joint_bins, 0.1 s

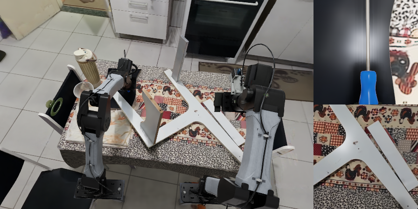R joints -12 78 99 -83 -6 -11, 282 -271 309, 48 1 -88, 2 -100 0, 92. L joints -9 127 99 -33 -3 -9, 533 157 53, 47 -3 -88, 1 -100 4, 17. Camera -86 -3 891, 52 0 -86, 4 -100 2

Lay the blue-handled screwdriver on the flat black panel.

128 128 128 128 128 128 255 128 129 128 130 129 127 30
